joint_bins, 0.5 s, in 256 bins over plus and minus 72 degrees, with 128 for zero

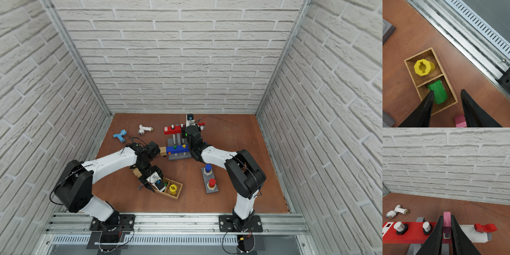R joints 38 102 61 30 29 5, 458 -55 215, 97 15 -18, 15 -99 0, 11. L joints -35 90 59 -65 29 101, 146 100 87, -35 -36 -87, -71 71 0, 46. Camera -140 -73 889, 64 1 -77, 1 -100 0

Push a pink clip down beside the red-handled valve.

128 131 126 135 128 128 27 128 128 128 128 128 128 137
